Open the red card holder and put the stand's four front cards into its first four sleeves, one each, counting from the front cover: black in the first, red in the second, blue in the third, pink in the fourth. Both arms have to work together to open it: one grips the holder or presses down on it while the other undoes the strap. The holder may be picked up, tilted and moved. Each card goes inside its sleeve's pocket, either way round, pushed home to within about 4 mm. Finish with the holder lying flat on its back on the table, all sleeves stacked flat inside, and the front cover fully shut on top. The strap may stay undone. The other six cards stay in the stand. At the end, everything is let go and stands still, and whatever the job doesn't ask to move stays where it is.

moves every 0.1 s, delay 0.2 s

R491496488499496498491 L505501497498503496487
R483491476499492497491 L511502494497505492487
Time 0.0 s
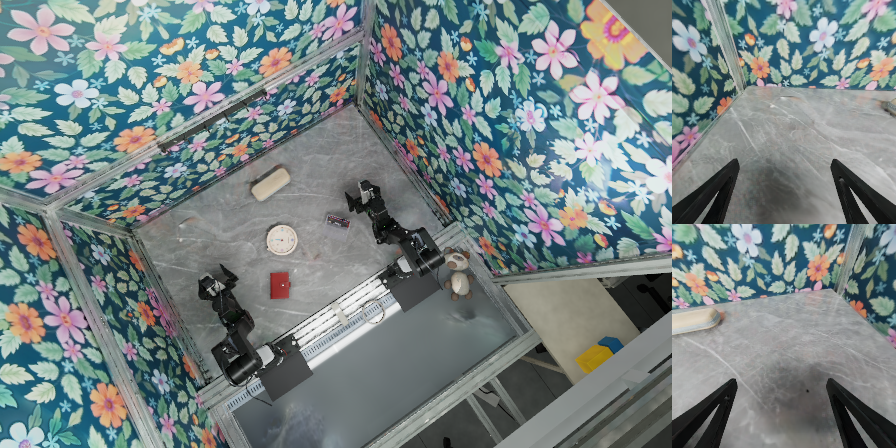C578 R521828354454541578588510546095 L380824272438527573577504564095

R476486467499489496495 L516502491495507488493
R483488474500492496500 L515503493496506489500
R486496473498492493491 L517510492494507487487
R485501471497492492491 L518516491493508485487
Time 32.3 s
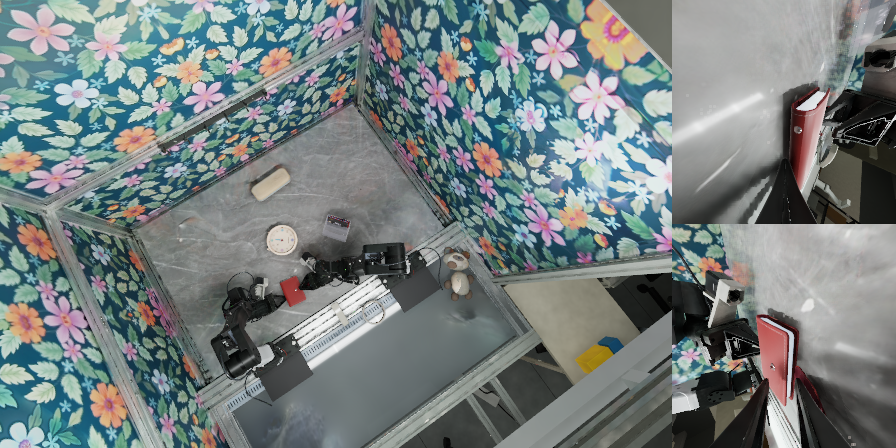C578 R469839257423551461546586523030 L450847249574559531554420525000

R502499502 L496496506503499500500
R501498501 L497496506504499500500
L497496506504500500500
L497496506504500500500
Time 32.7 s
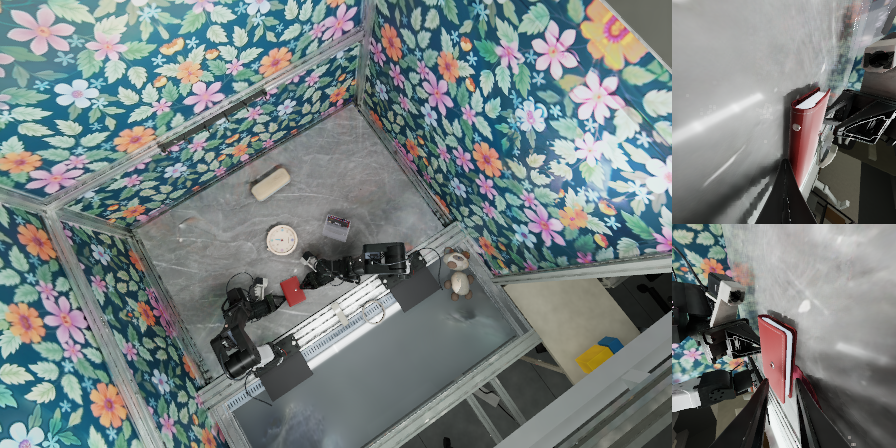C578 R469839257423550460545587522030 L450847249574560531554420526000

L498497506503500500500
L499497506
L499497505
L500497504
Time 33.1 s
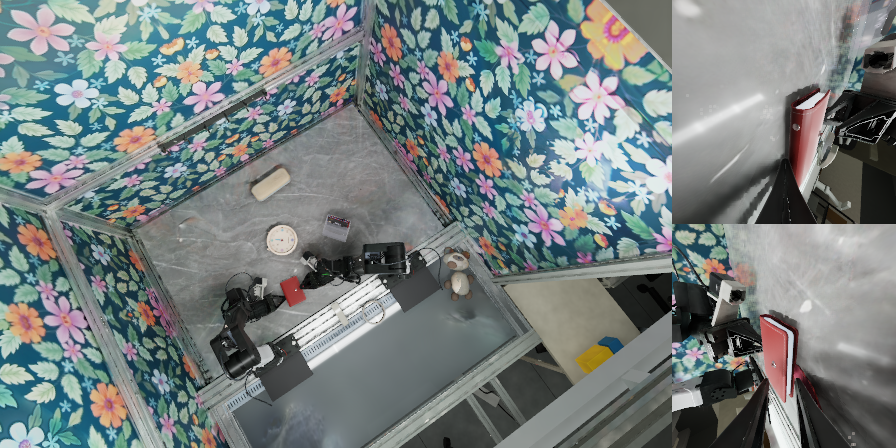C578 R469839258423549460544587521030 L449847249573560532554420526000

L501497503
L502497502
L502497502
L502497501
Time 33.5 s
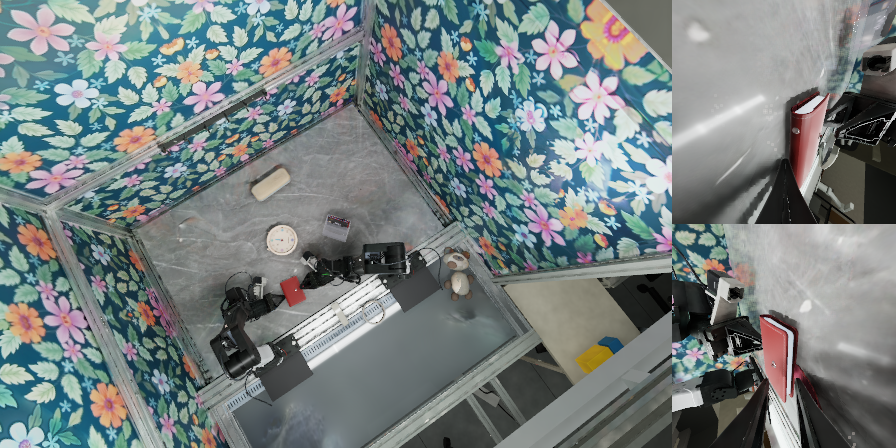C578 R469838258423549460544587521030 L448847250573560532555420525000

L502497501
L503497500
L502497500
L502497500
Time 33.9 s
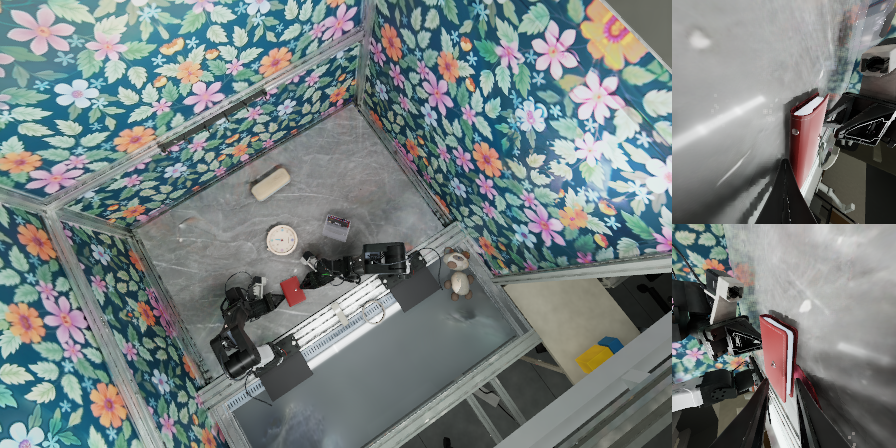C578 R469839258423549460544587521030 L448847250573560533555420524000

L502497500
L502498500
L502498499
L502499499
L502499499
L501500499
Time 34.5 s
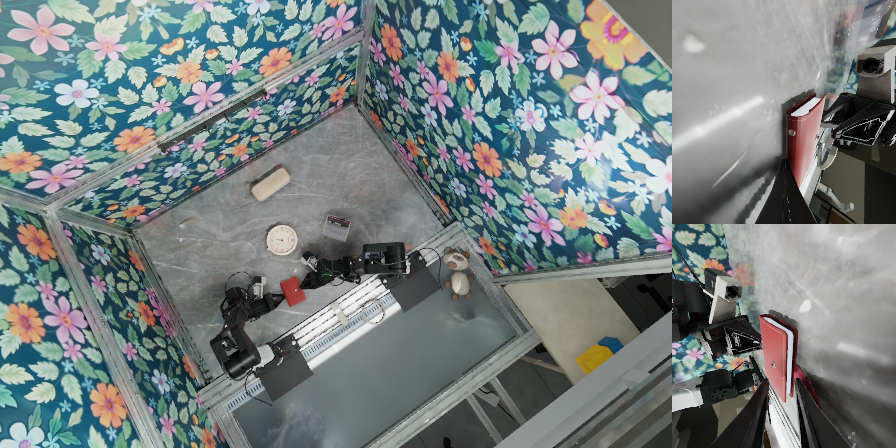C578 R469839258423549460544587521030 L448846251573559534554419523000

hold
R498500499
R496499498
R494499498
R493499497
R490499497
R488499497
R487499496
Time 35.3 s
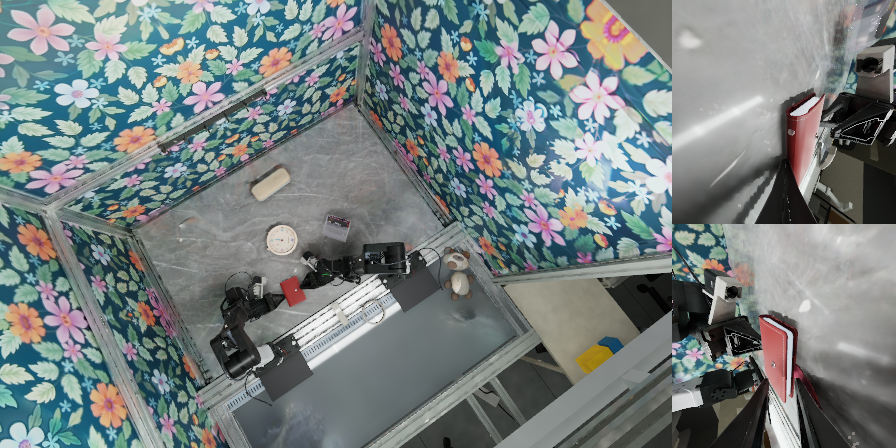C578 R469838258423549460545587521030 L448846251574559533554419524000

R488502495
R491503496
R493503497
R494503499
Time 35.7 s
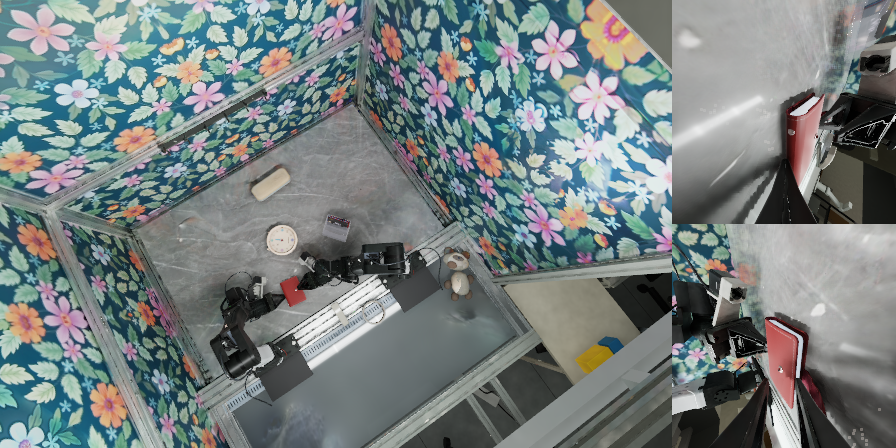C578 R467838257422548460544587521030 L449846251574559533554419524000

R494502499
R494502498
R494502498
R495502499
R498502500
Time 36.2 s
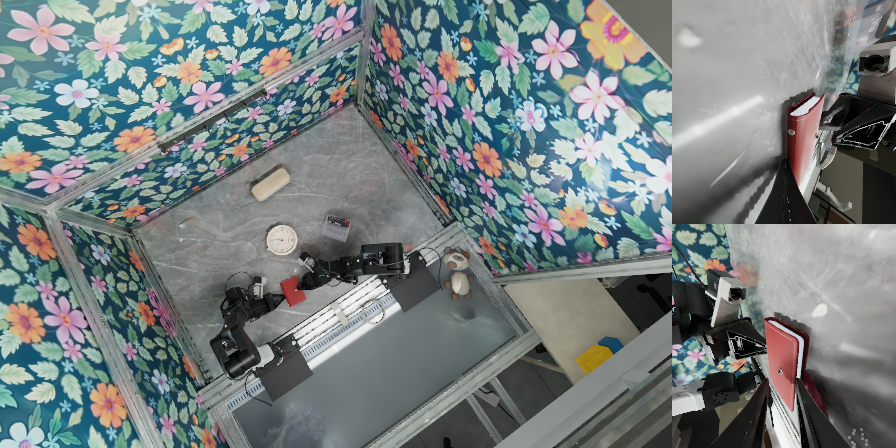C578 R466838257422549460544587521030 L449846251574559533554419524000

hold
hold
hold
R499497499501500498500
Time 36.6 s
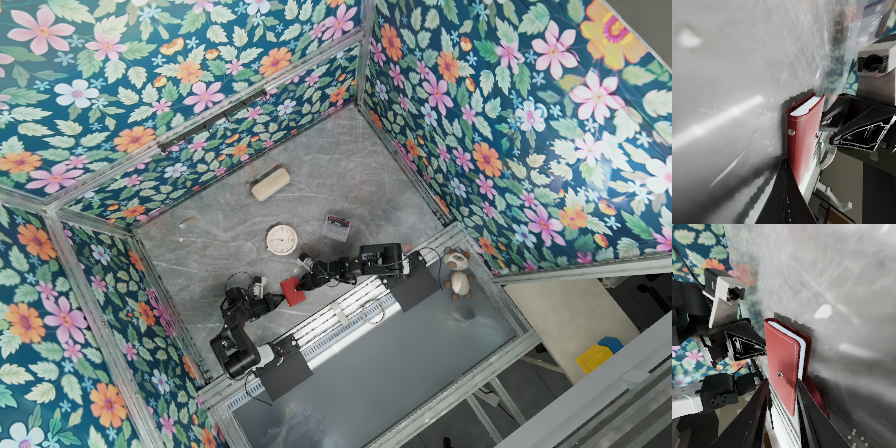C578 R466838256423549460545587521030 L449846251574559533554419524000

R499494499502500496500
R498491499503500495500
R499486499503500495500
R494483497502500498500
R489482495
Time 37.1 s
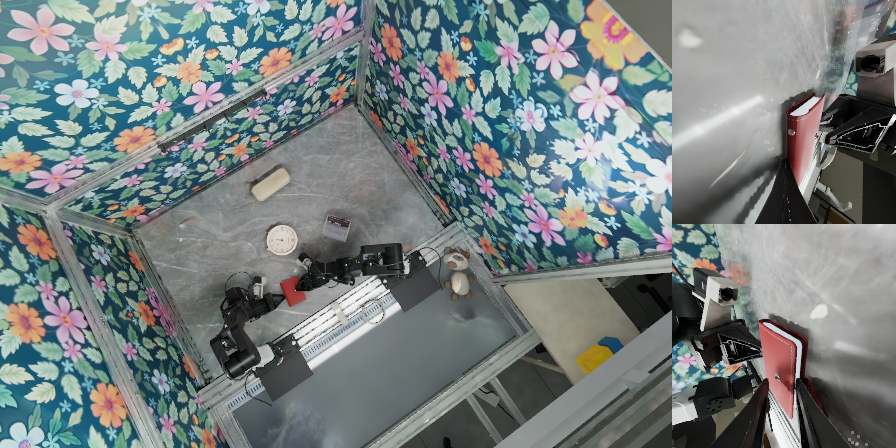C578 R465839256425554462550584522030 L449846251574559533554419524000

R485480493
R483477492
R482476492 L489497496
R483476492 L479494492
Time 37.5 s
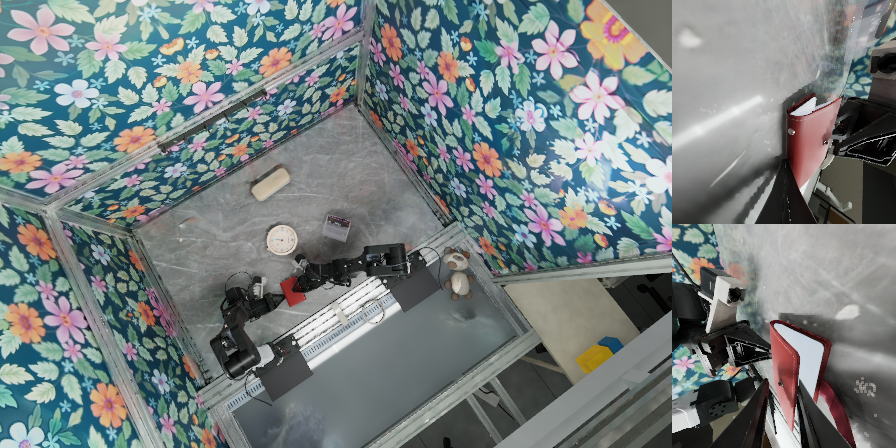C578 R461836254426556462551583523030 L449846251574559533554419524000

R481480491 L470492488
R479484490 L470491482500503501500
R474490488 L475490476498505502500
R473499487 L478488472497506501500
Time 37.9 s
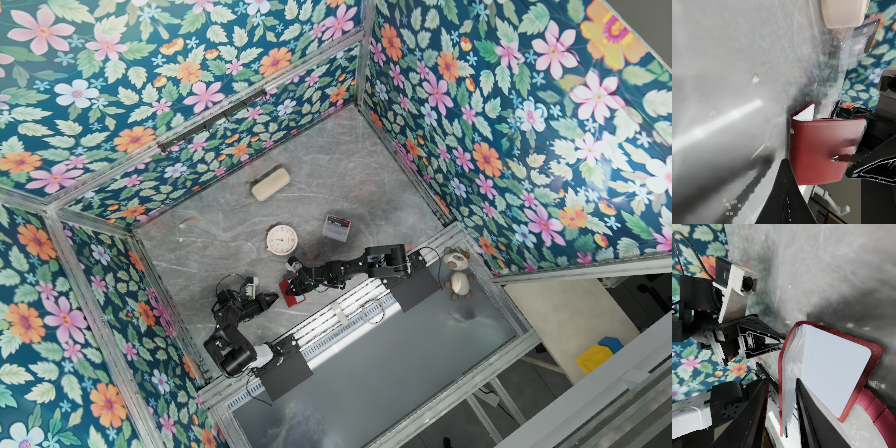C578 R455829251426555462550583524030 L440844251572558538552418525000

R473509487 L479486471497507501500
R473514488 L479486470496507500500
R478516491 L481483471496508499500
R485515494 L485481472496508499500
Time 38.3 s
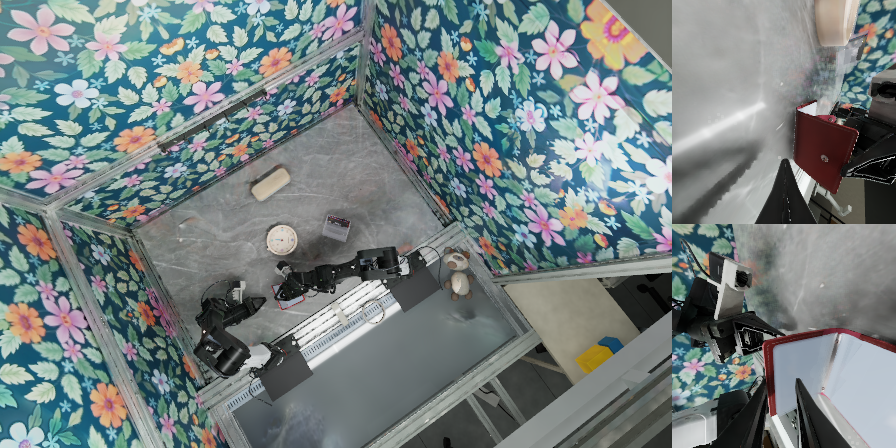C578 R445828246425554462549584524030 L429840247570559540553419525000

R490510496 L490481474496508498500
R491504497 L495483476496507497500
R491501497 L499486479495506496500
R492500497 L502489482495506496500
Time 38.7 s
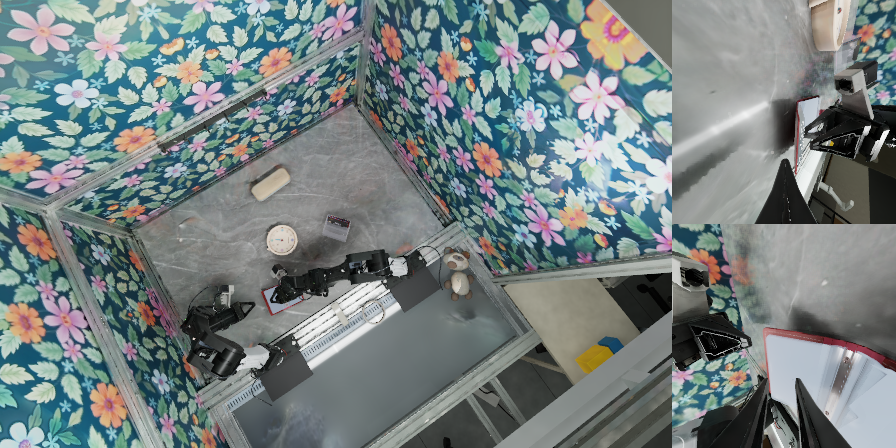C578 R441834244427557462552582524030 L420835243570560539556420524000

R492500497 L505493485496505497500
R491500497 L507496487496505497500
R491501497499500503500 L508497489496504497500
R492503497 L507498490496504497500
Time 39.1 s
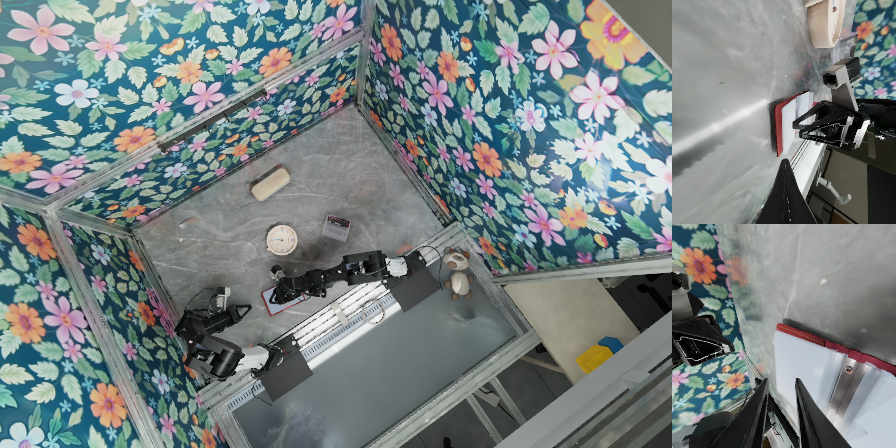C578 R439836244427558462552582524030 L418833241571560538555420523000

R493506497 L507498490497504497500
R494507497 L506498490497504498500
R497506498 L505499492497503498500
R500507499 L504499494498502499500
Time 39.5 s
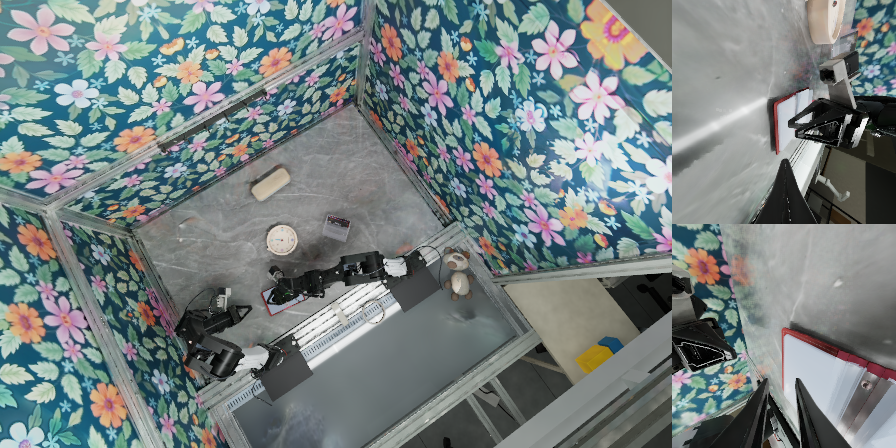C578 R437836243426555462550583523030 L419832240572559536555420523000

R502507500 L503499497
R502507500 L502500498
R502507500
R502507500
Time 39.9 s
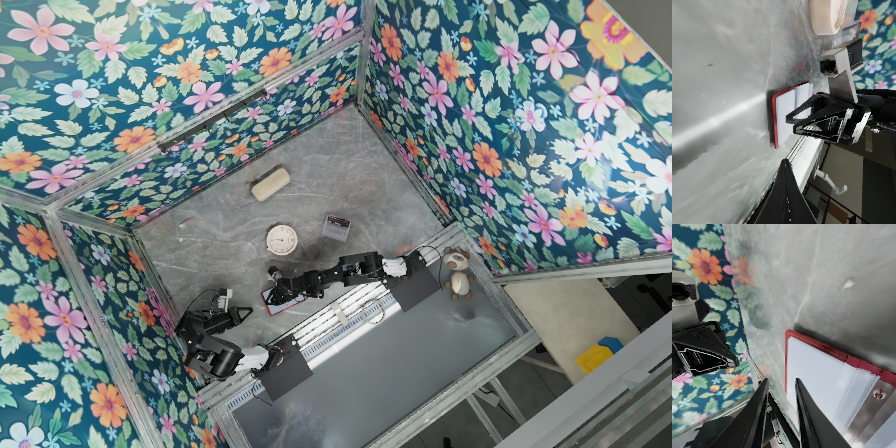C578 R436836243425554462549584523030 L420832238573559533555420524000

R502507500
R502507500
R503507500
R503507500
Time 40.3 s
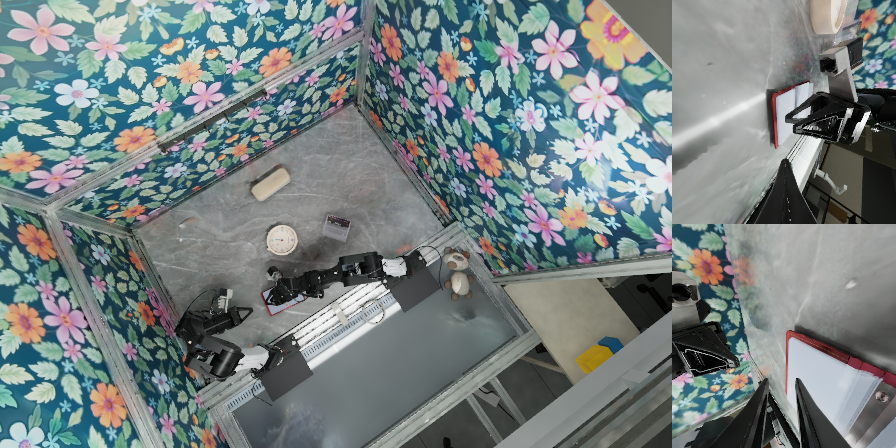C578 R436836243425554462549584523030 L420832238573559533554420524000

R503507500
R503506500
R504506500
R507494502
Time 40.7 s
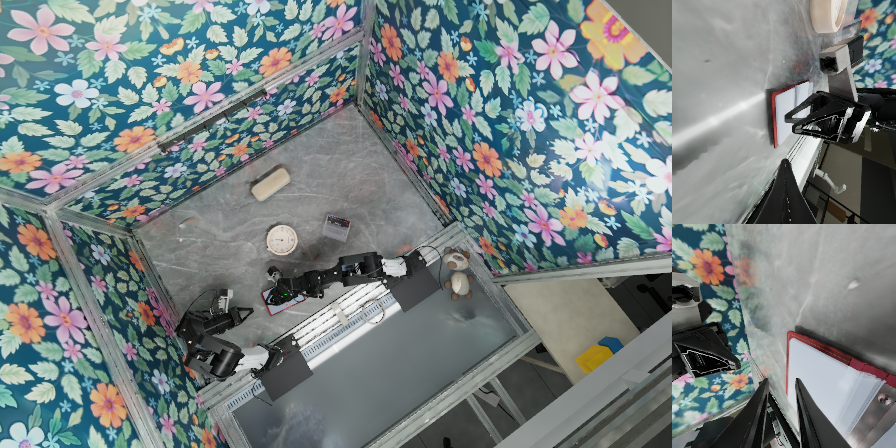C578 R436836242425553462548585523030 L420832238574559533554419524000

R509481503
R522481509502500496494
R534482514503500494494
R541480519503500496488 L503503503501500499514
R539477522503500498491 L507506505501500498508
R543474526502499502489 L510509507502500497506
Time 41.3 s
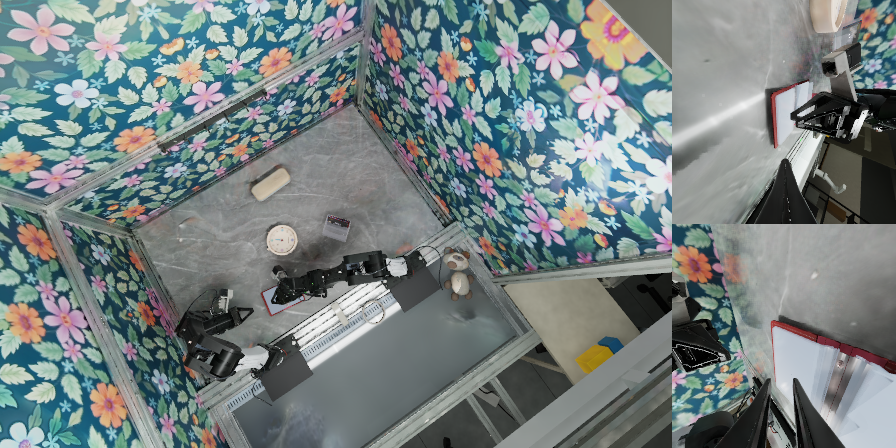C578 R443838244430560462555580524022 L420832238574559533554419524002

R546470530501499506491 L510510510503499497500
R548474529500499509493 L511512511503499496507
R544479525499498510495 L511513512503498495506
R523483514499497512500 L511513512503498495509
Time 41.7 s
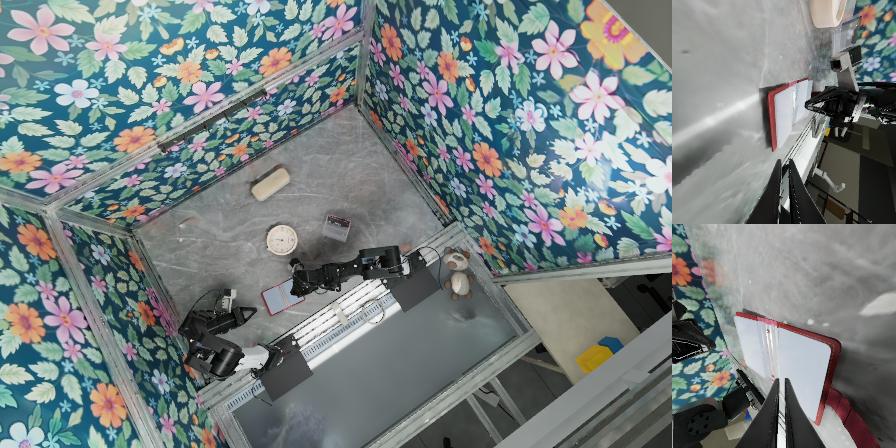C578 R461839252435568466563573526005 L424834238575557533552418523010

R504483505498496513500 L510513513503498496506
R491481500498496514500 L506510511502498497500
R490483500498497513500 L502507509502498498500
R492485500499497511500 L499504507501498498500
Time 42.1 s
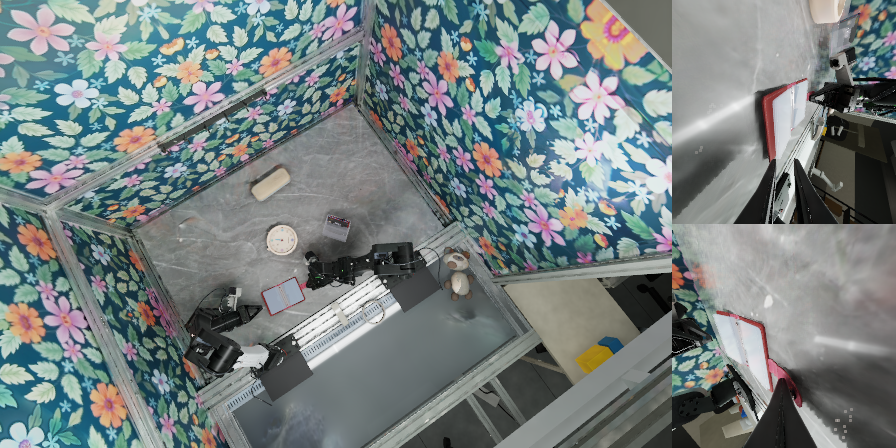C578 R472842258435569467564573526000 L428837240578554533549416521020

R492485500499497510500 L500503506
R491482500499498510500 L500503505
R491482500499498509500 L500503505
R492482500499498509500 L500503504
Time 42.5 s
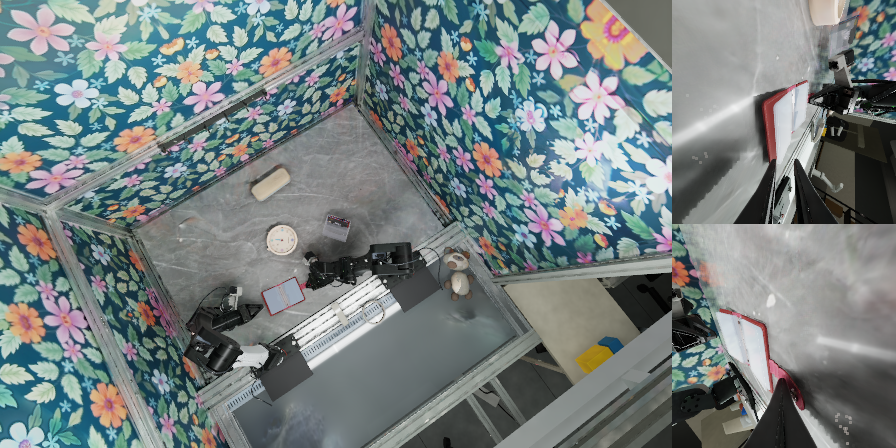C578 R472843258434567466561575526000 L428837241578553534549415521020

R492482500499498508500 L499501503
R493483500499498507500 L499500502
R494485499499499506500
R496487499500499505500
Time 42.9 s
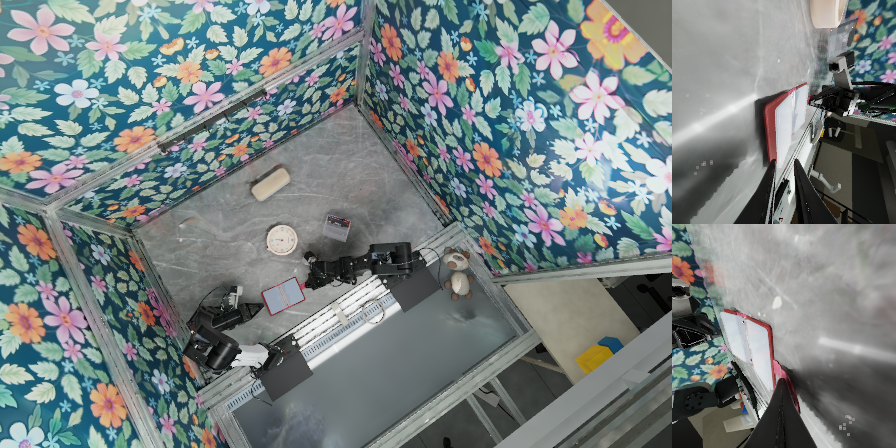C578 R471842258432565465559576526000 L428838241578552535547414521020

R497490499500500504500
R499494500
hold
hold
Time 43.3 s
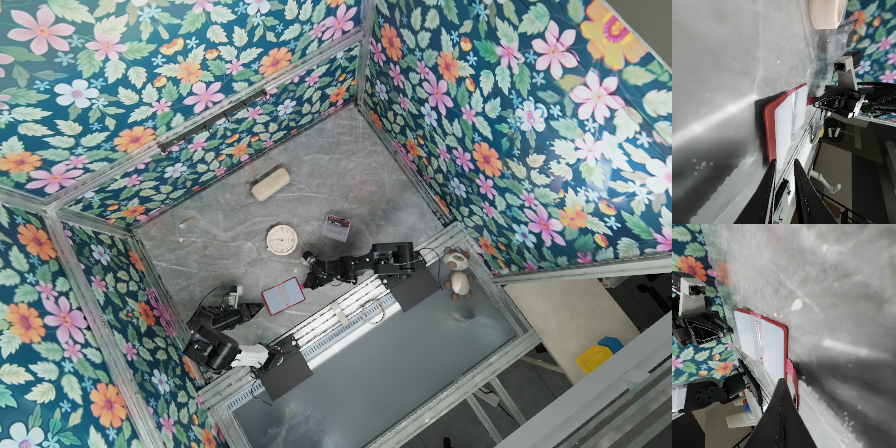C578 R470838258429561464555579526000 L428838242578551535547414521020

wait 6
R498505499 L502503500
R496508499 L504506501
R496508499 L504506501
R495510499 L505506501
R493512499 L506507501
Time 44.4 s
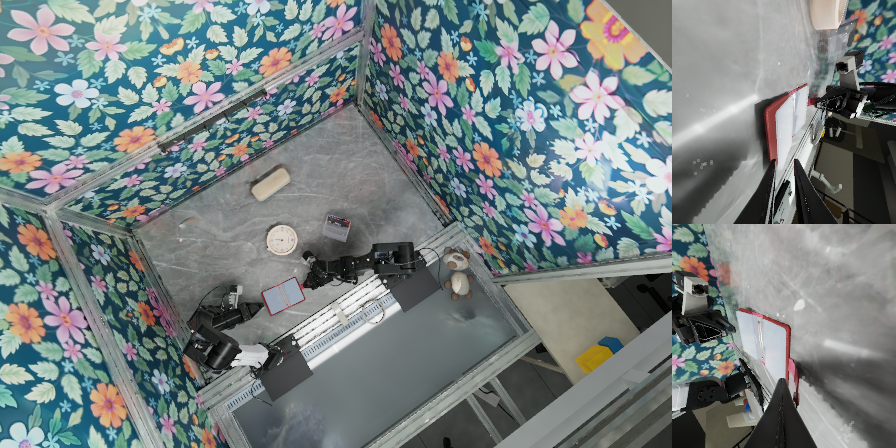C578 R470838258429561464554580526000 L428839242578552535548415521020

R493511498 L507506501
R493510498 L507506501
R492508498 L506505501
R492507498 L506505502
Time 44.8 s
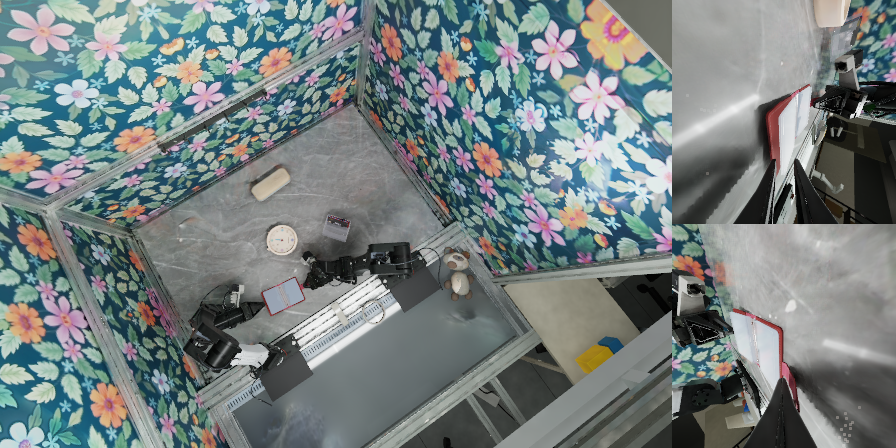C578 R470841258430561464555579526000 L429840243578552534548415520020

R492508498 L506505502
R492506499 L505504501
R492505499 L504503500
R493504499 L503502499
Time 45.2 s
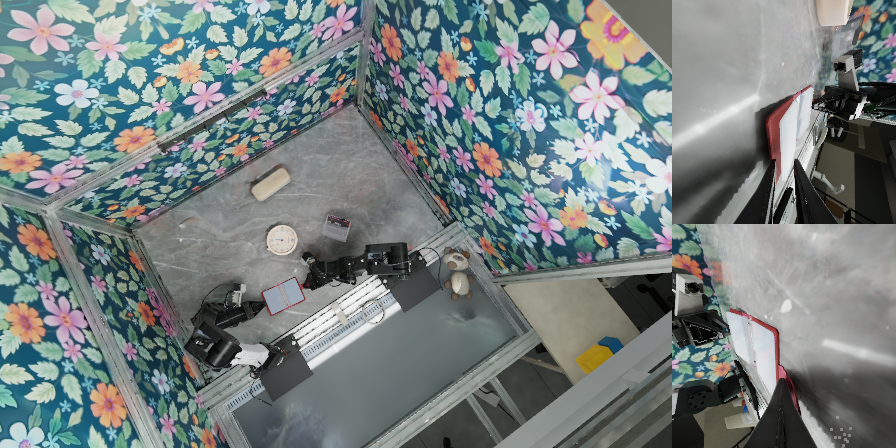C578 R470842258430561464555579526000 L430841243578552534548415520020

R493503499 L503501499
R494503499 L504501499
R494503499 L504501499
R495503499 L503501499
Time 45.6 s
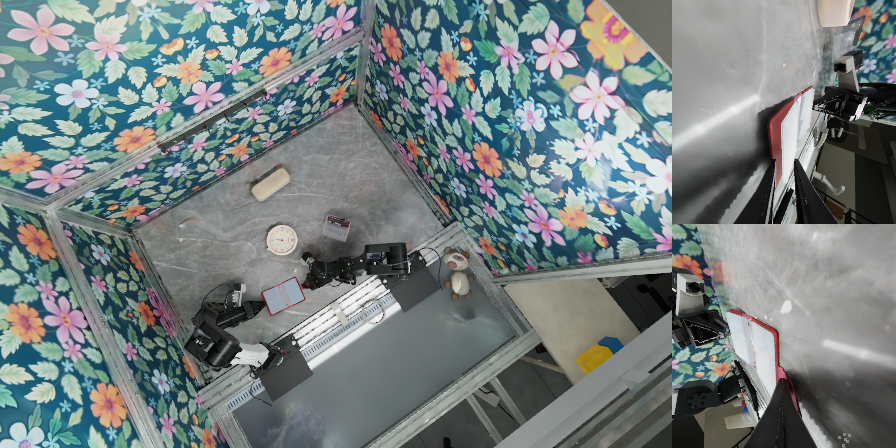C578 R469842257429561464555579526000 L430842244578552535548415521020

R496502500
R499502501
R500502501
R501503501
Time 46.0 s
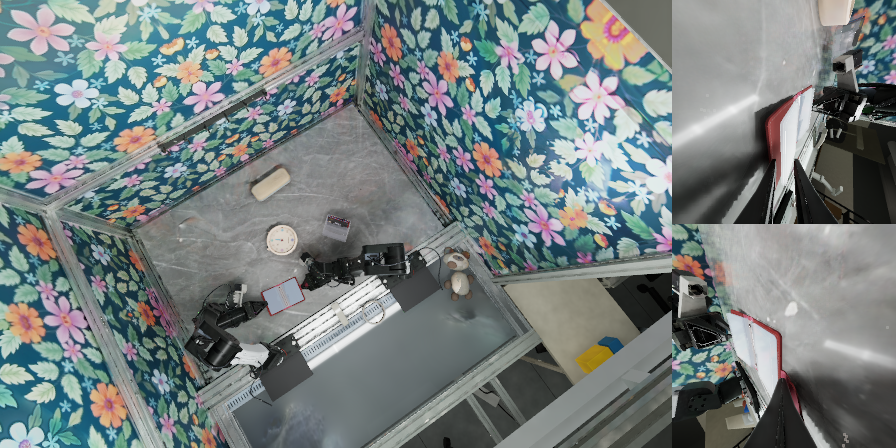C578 R468842257429560464554580526000 L431842243578552535547414521020

R501502501
R501502501
R501502501
R501502501
R501502500
R501502500
R501502500
R501502500 L504500502
L508499504
R501502501 L512498506501500500506
R501502500 L512496508501499501506
R501502500 L508494508502498503500
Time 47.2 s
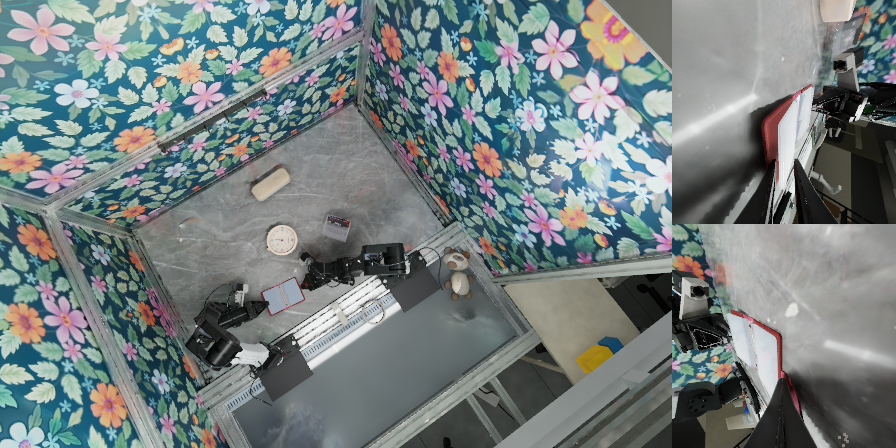C578 R468843257429560464554580526000 L433842244579551534546414522021

L504492508502498503500
R501502500 L504486509502498503500
L506481509502499502500
L512476510502499502500
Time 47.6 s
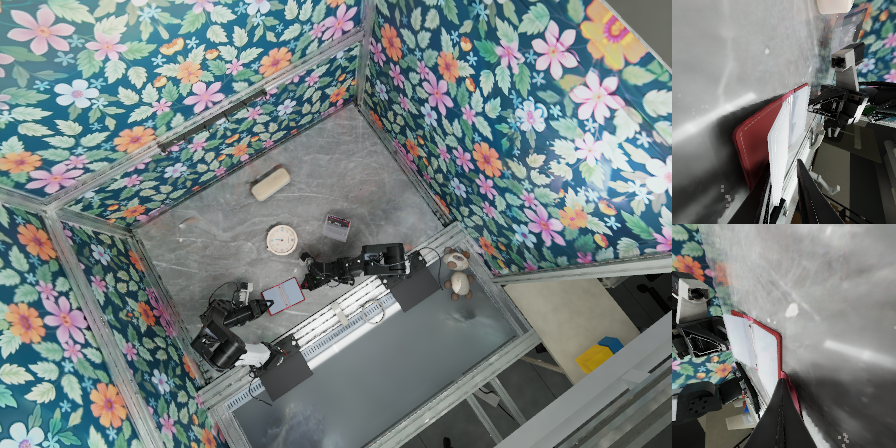C578 R468843257429560464554580526000 L437841245579551534546414522025

R501502500 L516473511
L523475512
L526478514500497498500
L529485516500497498500
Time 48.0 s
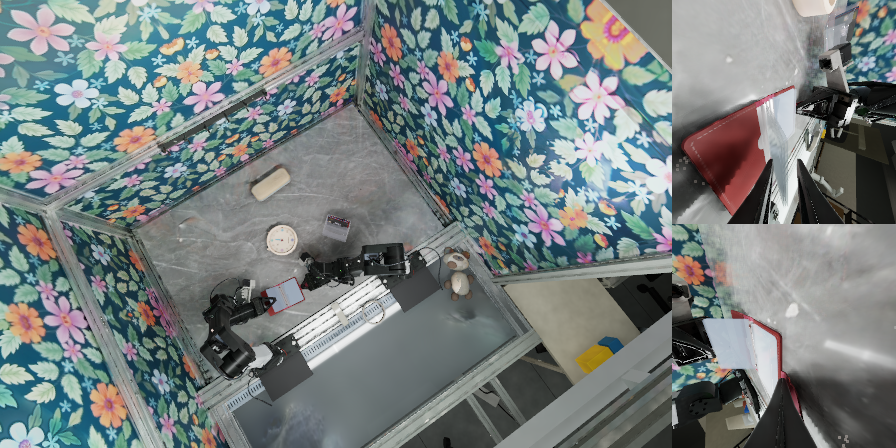C578 R468843257429560464554580526000 L441835247578553534549415520025

L528491520501496498500
L526499522502495499500
L522504524503495499500
L511504523504494500500
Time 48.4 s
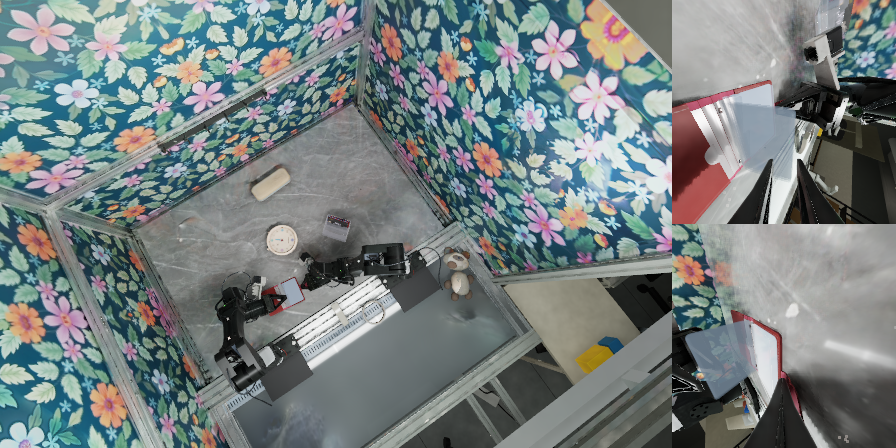C578 R468843257429560464554580526000 L452832250579553531548415521025

L506505524505495501500
L503505523507495501500
L505505520507497502500
L504504517507498501500
